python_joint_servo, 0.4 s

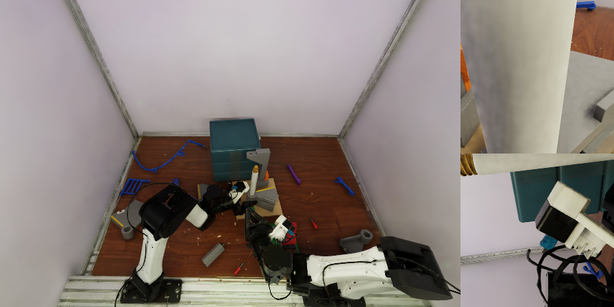R joints 82 73 25 40 63 103, 193 -23 208, 95 32 -7, -10 9 -99, 21. L joints -38 119 42 65 29 6, 334 -43 71, 40 -90 -19, -91 -41 1, 63. Camera -110 35 874, 64 1 -77, 2 -100 0
right.servo_j([1.427, 1.274, 0.433, 0.704, 1.105, 1.795])
right.gripper.move(0.021)
left.servo_j([-0.658, 2.069, 0.734, 1.129, 0.511, 0.100])
left.gripper.move(0.063)

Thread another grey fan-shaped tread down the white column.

right.gripper.move(0.020)
left.servo_j([-0.640, 2.043, 0.703, 1.133, 0.531, 0.105])
left.gripper.move(0.064)
